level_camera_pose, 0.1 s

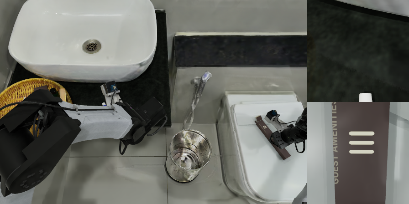R 529 988 370, -13 97 21, 89 2 46, 28. L -139 684 350, -53 56 64, 84 25 48, 31. Camera 701, 1 87 49, 100 -1 0
R632747343487597521589502546028 L465671337447556564584525548031

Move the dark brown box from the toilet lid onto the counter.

R632746343487597521589502546025 L465670338446555564584525549032
